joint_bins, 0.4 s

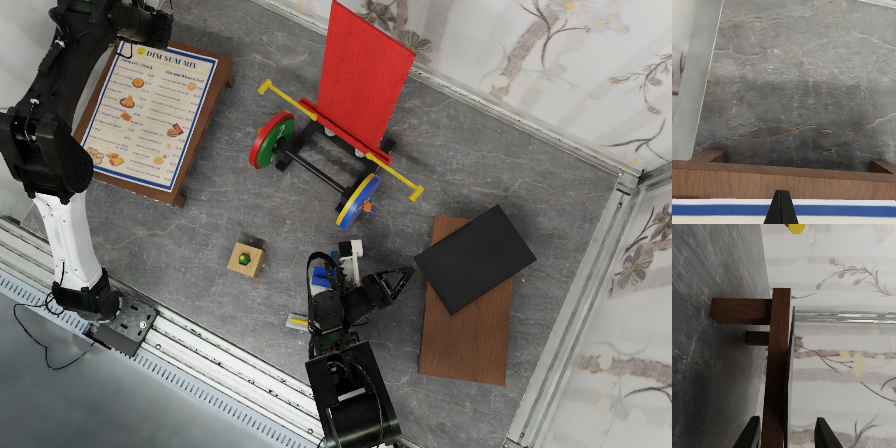R joints 47 116 26 76 75 -75, 327 -197 89, 86 -50 -7, 7 -3 100, 34. L joints 16 134 125 -56 3 2, 532 457 120, 40 8 -91, 21 -98 0, 0. Camera 203 -118 1022, 16 9 -98, 46 -89 -1

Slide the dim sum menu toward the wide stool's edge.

128 128 128 128 128 128 92 128 128 128 128 128 128 0
